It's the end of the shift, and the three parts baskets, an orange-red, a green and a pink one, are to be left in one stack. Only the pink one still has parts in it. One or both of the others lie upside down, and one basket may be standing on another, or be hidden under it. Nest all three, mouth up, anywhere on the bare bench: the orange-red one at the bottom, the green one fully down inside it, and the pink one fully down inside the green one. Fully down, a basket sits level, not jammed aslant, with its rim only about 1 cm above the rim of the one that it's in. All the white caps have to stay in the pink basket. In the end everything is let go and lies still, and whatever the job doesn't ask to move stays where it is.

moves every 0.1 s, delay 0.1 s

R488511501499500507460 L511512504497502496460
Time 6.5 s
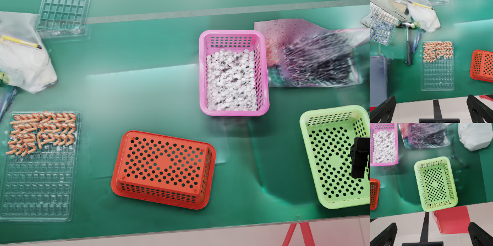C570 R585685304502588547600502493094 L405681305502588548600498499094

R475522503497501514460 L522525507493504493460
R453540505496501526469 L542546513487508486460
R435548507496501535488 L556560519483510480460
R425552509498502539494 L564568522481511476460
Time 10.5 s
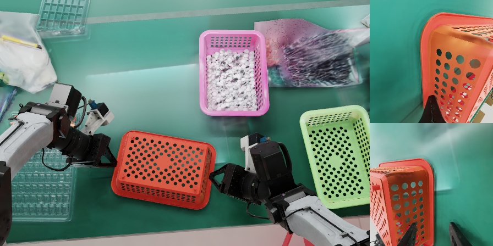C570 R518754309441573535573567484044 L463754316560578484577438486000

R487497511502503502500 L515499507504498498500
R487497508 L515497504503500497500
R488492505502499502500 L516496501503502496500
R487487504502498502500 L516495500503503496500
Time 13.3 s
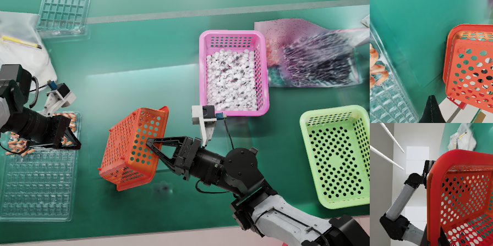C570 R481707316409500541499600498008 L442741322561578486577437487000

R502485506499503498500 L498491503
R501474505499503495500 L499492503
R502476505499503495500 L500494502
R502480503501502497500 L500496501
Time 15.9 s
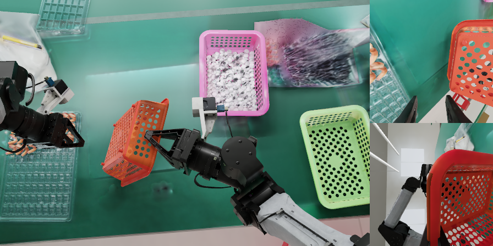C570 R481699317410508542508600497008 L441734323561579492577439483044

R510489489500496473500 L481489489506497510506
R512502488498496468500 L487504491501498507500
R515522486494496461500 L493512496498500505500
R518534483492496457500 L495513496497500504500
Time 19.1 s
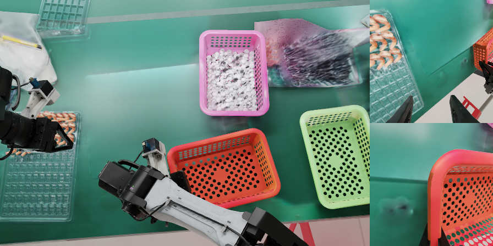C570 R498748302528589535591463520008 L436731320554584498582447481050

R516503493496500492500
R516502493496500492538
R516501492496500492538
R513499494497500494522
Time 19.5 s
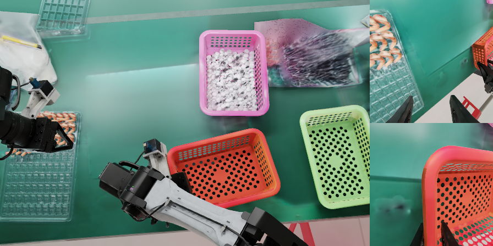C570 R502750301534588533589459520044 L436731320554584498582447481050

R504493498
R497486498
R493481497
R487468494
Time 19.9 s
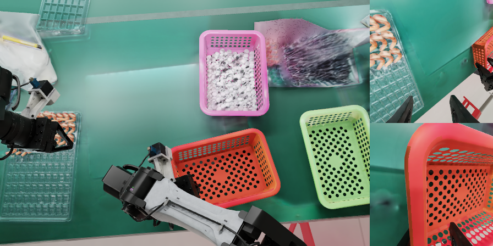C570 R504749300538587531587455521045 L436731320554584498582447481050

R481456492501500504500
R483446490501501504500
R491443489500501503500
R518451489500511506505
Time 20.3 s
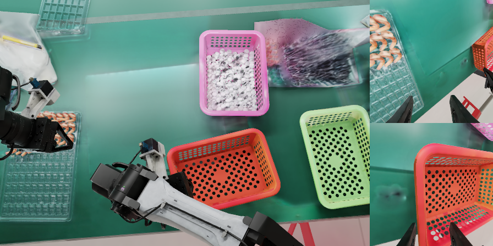C570 R499736299536587533588457519046 L436731320554584498582447481050

R540459489501519510505
R562470487503530516500
R572476490506538522500
R571485492508541527500
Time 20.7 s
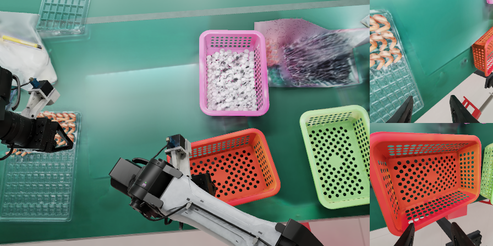C570 R519730295540588525592460496049 L436731320554584498582447481050

R564492495510542530500
R559498497512542530500
R558500499513541530500
R557501501513540530500
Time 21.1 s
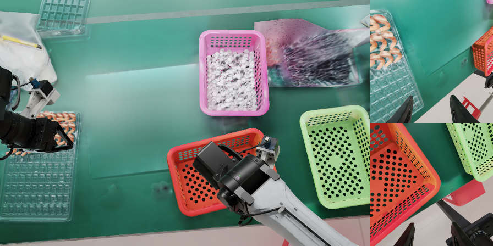C570 R548730292532594516584480450049 L436731320554584498582447481050

R557502504514539529500
R556502506515537528500
R556504508515535526500
R556505510516531525500
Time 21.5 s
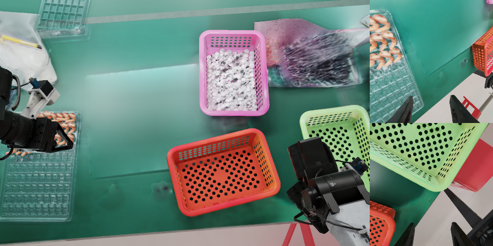C570 R574733288518598511549501413049 L436731320554584498582447481050

R557506513517529523500
R545504516517521519500
R535501519517514515500
R515497522515503509500
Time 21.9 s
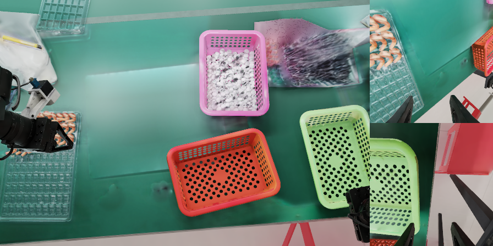C570 R594738285506599512510512401049 L436731320554584498582447481050

R504493522513497505500
R497490520512494502500
R496490518511495501500
R497490517510495501500
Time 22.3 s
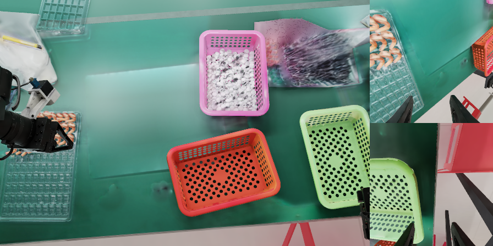C570 R596739286502599516508516402049 L436731320554584498582447481050

R498490516509496501500
R499491513508496500500
R500491510507497499500
R501492508505499499500
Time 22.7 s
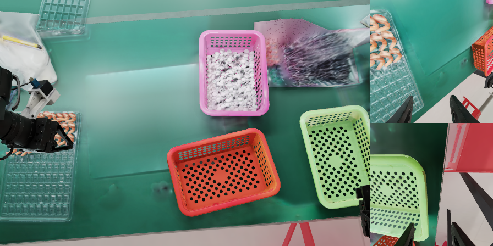C570 R595738289500598522510521403049 L436731320554584498582447481050

R501495505
R501497503
R501498502
R501499501
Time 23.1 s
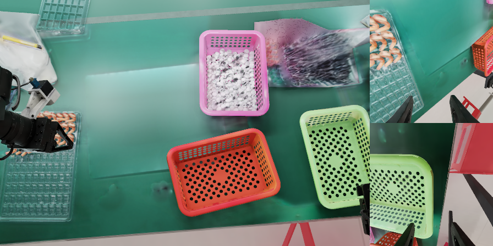C570 R595737290500597524511524404049 L436731320554584498582447481050

hold
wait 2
R500510503
R500520506
R499528507499500501500
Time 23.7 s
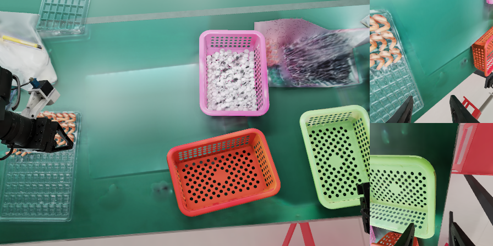C570 R595738292501597526512525404049 L436731320554584498582447481050

R498534505
R499526502498501501496
R500516501
R500509500500501500485
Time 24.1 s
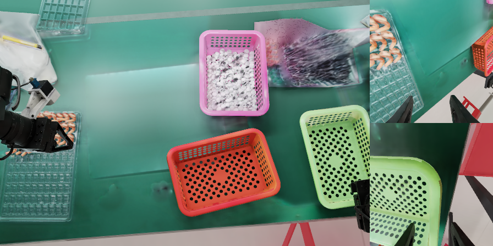C570 R595744294500597525512524404046 L436731320554584498582447481050

R499508497499501500487
R497508495498501501493
R497507494
R498504496
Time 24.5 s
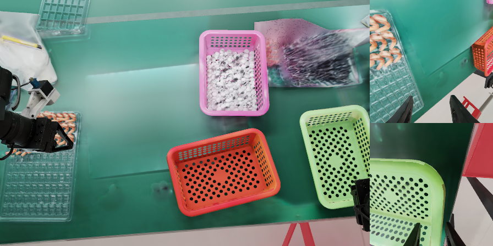C570 R595746294500597525512525404034 L436731320554584498582447481050

R499503497
R500502498499500500472
R500501499500500500472
R500500500500500500488
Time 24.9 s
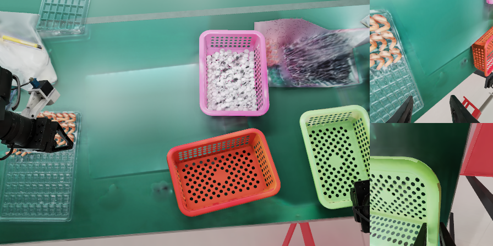C570 R595746293500597524512524404010 L436731320554584498582447481050

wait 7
R500493500
R500485499
R494465502500494500490
R489446507501488500490
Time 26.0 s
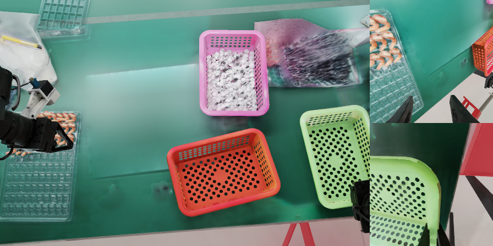C570 R594745292498598522512522403010 L436731320554584498582447481050

R477433514502475499490
R467430516502465499490
R457442512499457500490
R453454510497454501490
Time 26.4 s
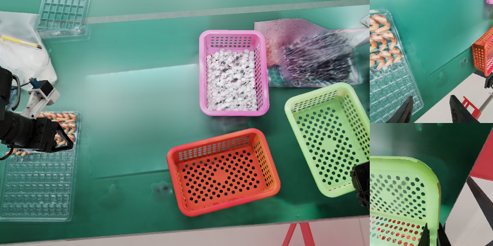C570 R585722301494597525545525414010 L436731320554584498582447481050

R453468508495452502490
R453474509496451502490
R454480512498451502490
R454484513499451502490
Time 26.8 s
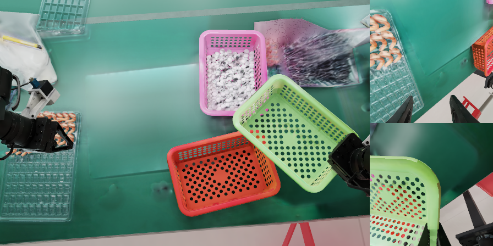C570 R572716306485597517576522439010 L436731320554584498582447481050

R455492514499450502490
R455498515500450502490
R456511516500451502490
R456519516501451503490
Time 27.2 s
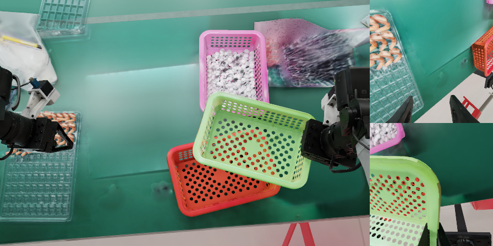C570 R558717313480598506596521482010 L436731320554584498582447481050

R464524514501459503490
R471523514503466504490
R483510512504479504490
R489501509504487504490
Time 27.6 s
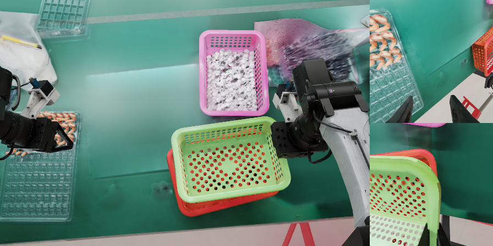C570 R549727316479598496596521517010 L436731320554584498582447481050

R493496505503493504490
R494495504502496504490
R494495503502497504490
R494495502501497504490
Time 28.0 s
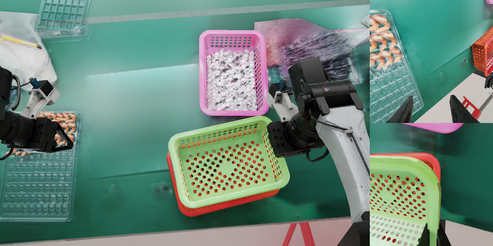C570 R549727316479598496596521520010 L436731320554584498582447481050

R495495502501498503490
R496496502501499503490
R498498500
hold
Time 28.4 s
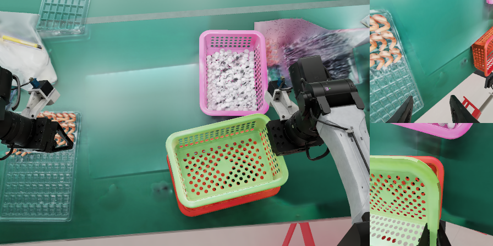C570 R548726317476597497595524522010 L436731320554584498582447481050

hold
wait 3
R501507497
R501515494
R501522494
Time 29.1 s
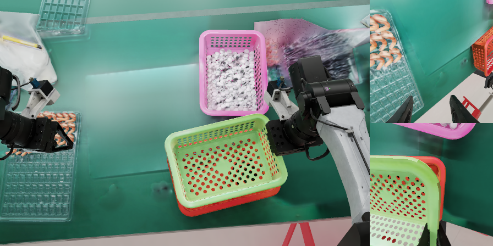C570 R548729316476597496594525522010 L436731320554584498582447481050

R501523496
R500524502503501500490
R500527505504501500490
R500525504504501500491
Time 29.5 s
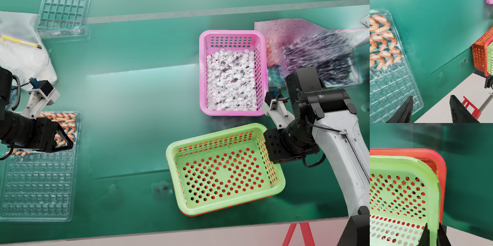C570 R548737314476597495595525521010 L436731320554584498582447481050

R499521505504501500491
R500513504
R500508504
R500505502
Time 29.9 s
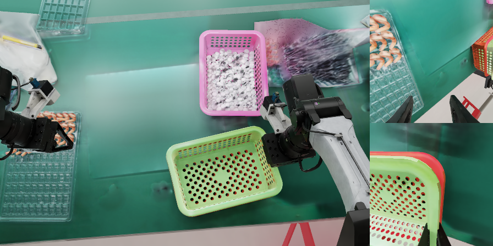C570 R548740316475597497594524522010 L436731320554584498582447481050

R500504500
R501504499
R501504498
R501504498
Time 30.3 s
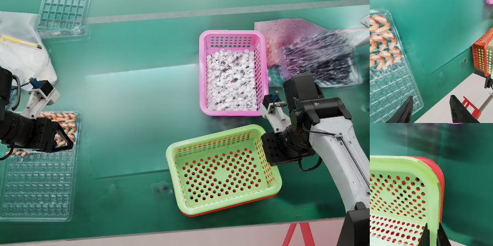C570 R548741316475597498594524522010 L436731320554584498582447481050

R501502499
hold
hold
hold
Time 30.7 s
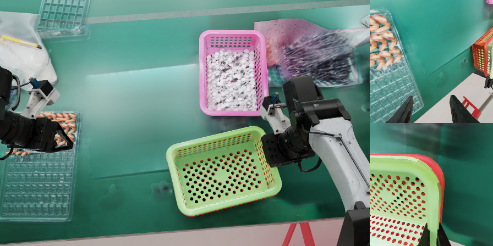C570 R548741316475597498594524522010 L436731320554584498582447481050

R500499500500500500536
R500499500500500500536
R500498500500500500526
R500497500
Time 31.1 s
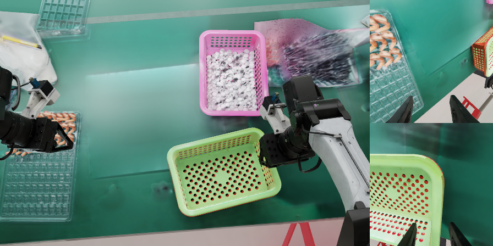C570 R548741316475597498595524522044 L436731320554584498582447481050

R502489500
R504481500
R507466501
R510453502
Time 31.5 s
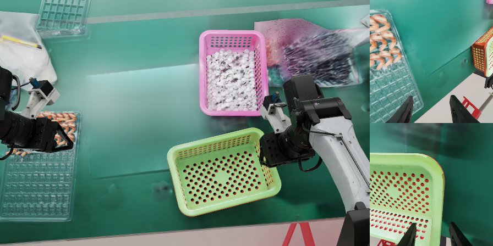C570 R548738316475597497595524521044 L436731320554584498582447481050

R507445502501500499500
R503443501502500498500
R485460515508502494505
R471478530514505490505
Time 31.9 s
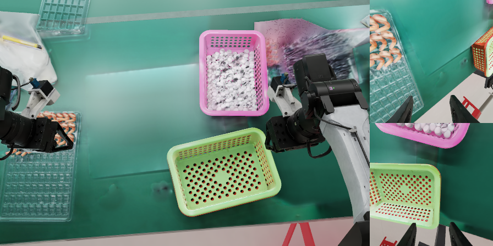C570 R548722322476597504595523521047 L436731320554584498582447481050

R456500547520508486500
R451515564526512484500
R453525579531516483500
R454526586534518483500
